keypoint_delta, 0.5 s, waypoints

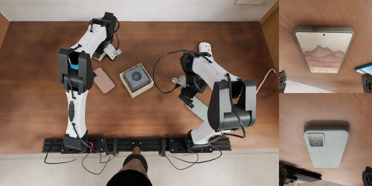R 277 730 239, 32 90 -29, 70 -2 71, 90. L -219 740 523, -42 88 24, -51 -1 -86, 90. Camera 806, 1 94 34, 100 -1 0

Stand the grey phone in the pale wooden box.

R508514498506490483510494493 L501500499499500502500500502
